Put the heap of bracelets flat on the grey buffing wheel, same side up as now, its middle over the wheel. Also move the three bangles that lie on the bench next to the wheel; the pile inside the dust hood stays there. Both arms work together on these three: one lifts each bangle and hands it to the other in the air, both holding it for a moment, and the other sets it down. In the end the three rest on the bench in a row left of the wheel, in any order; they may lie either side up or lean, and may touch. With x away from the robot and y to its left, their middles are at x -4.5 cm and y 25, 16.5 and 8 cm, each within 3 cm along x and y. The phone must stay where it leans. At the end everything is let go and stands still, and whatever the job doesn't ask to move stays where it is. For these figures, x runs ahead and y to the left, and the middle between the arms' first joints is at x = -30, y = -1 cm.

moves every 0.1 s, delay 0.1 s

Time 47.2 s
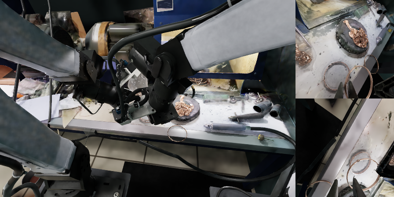C545 R496594319471593522465469588020 L490596334576563514551454427006

R517500492493517506500 L484493511501493503500
R517507493493521508500 L482490516503492503500
R516512493492524509500 L483487519504492503500
R516512492491525509500 L483485520505492504500
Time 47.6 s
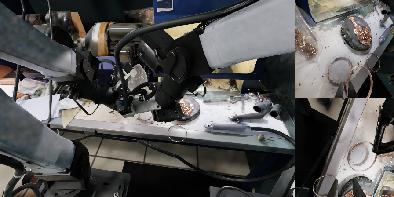C545 R500591319467591526485468594020 L486596335574565516557453432006

R517512492490525509500 L483487518504492504500
R517512492491525509500 L483489516504492504500
R517512493491526509500 L483491514503493504500
R517512493491526509500 L482491513503493504500
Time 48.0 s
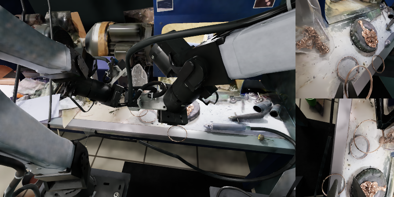C545 R504592318464589529511473596020 L481596338571568521563454437006

R518513494491527508500 L482491514503493504500
R520513494492527508500 L482491514503493504500
R520513495492527508500 L482490514503493504500
R520513495492527508500 L482491514503492504500
